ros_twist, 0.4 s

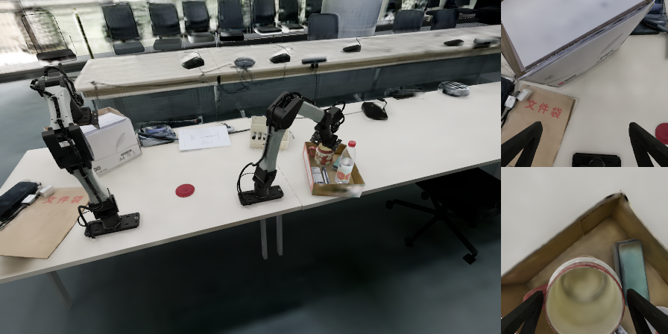R 163 -708 96, 26 -39 -88, -84 -55 0, 92. L 276 361 310, 45 2 -89, 3 -100 -1, 94. Camera -793 -48 849, 75 -20 -63, -26 -96 0

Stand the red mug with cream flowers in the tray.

right_twist: {linear: {x: -0.014, y: 0.025, z: 0.118}, angular: {x: 0.05, y: 0.00, z: 0.00}}
right_gripper: {position: 0.094}
left_twist: {linear: {x: 0.000, y: 0.000, z: 0.000}, angular: {x: 0.00, y: 0.00, z: 0.00}}
left_gripper: {position: 0.094}
